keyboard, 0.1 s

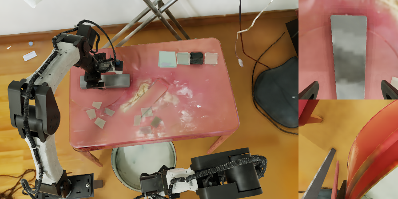R 65 951 -12, 2 100 0, -75 1 66, 4. L -193 808 380, 26 97 -1, 2 -1 -100, 94. Camera 856, -1 94 33, 100 1 0

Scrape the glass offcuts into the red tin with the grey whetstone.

R> x4 L> f3
